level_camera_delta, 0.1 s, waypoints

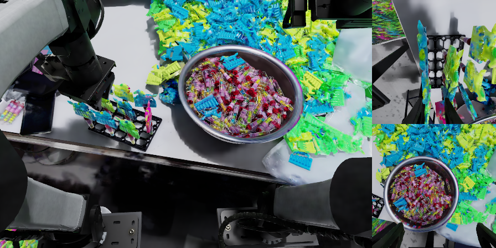R 230 268 366, -2 87 49, 100 0 4, 93. L -172 443 318, 0 100 5, 37 -4 93, 30. Camera 585, 3 86 51, 100 -3 0

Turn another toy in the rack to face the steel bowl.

R500500500 L510495488496514501501
